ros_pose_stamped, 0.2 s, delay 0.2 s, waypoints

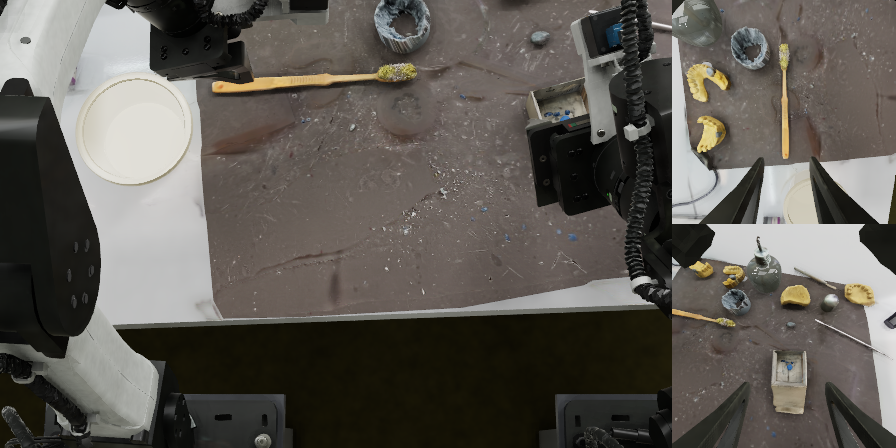R 258 -137 86, 65 19 -73, 27 -96 -1, 80. L 327 147 86, -2 -32 -95, -100 -3 3, 47. Camera -2 10 836, 23 7 -97, 0 -100 -7
right_pose: {position: {x: 0.2578, y: -0.1368, z: 0.0862}, orientation: {x: -0.923, y: -0.123, z: -0.361, w: 0.053}}
right_gripper: {position: 0.0798}
left_pose: {position: {x: 0.3265, y: 0.1472, z: 0.0863}, orientation: {x: 0.711, y: -0.684, z: 0.107, w: 0.122}}
left_gripper: {position: 0.0468}

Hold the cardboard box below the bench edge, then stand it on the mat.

right_pose: {position: {x: 0.2479, y: -0.1394, z: 0.0833}, orientation: {x: -0.933, y: -0.126, z: -0.333, w: 0.046}}
right_gripper: {position: 0.0811}
left_pose: {position: {x: 0.3264, y: 0.1472, z: 0.0863}, orientation: {x: 0.711, y: -0.684, z: 0.107, w: 0.123}}
left_gripper: {position: 0.0473}
